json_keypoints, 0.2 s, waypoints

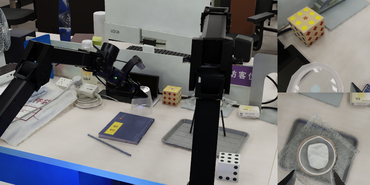R 480 -207 219, 49 12 -86, 24 -97 1, 42. L 619 75 79, 55 -60 -58, -74 -67 -1, 86. Camera -749 -468 699, 85 34 -39, 37 -93 0
{"right": {"points": [421.5, -221.2, 322.8, 472.8, -176.8, 219.1, 488.0, -237.2, 219.4]}, "left": {"points": [552.9, 146.8, 148.9, 579.6, 39.3, 78.5, 658.3, 111.1, 79.2]}}

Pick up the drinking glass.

{"right": {"points": [417.5, -222.8, 328.2, 468.1, -178.0, 224.1, 483.6, -239.3, 224.5]}, "left": {"points": [555.6, 146.1, 146.5, 580.4, 37.5, 76.6, 659.9, 110.1, 74.9]}}
